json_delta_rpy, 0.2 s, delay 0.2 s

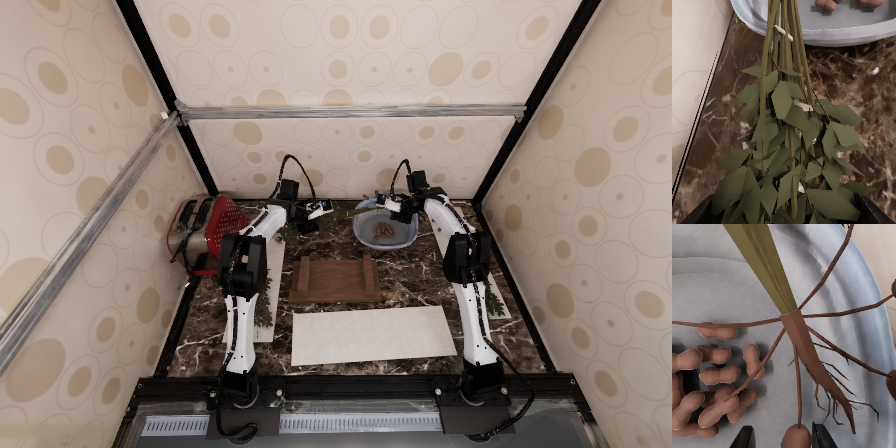R 595 -167 87, 45 34 -83, 89 -27 37, 32. L 543 127 117, 43 -55 -72, -90 -22 -36, 76. Camera -127 67 896, 64 -1 -77, -1 -100 0

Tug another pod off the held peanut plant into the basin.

{"right": {"position": {"x": 0.0, "y": 0.2, "z": -0.7}, "rotation": {"roll": -0.1, "pitch": 0.4, "yaw": 0.4}, "grip": 0.24}, "left": {"rotation": {"roll": 0.1, "pitch": -0.1, "yaw": -0.1}, "grip": 0.39}}
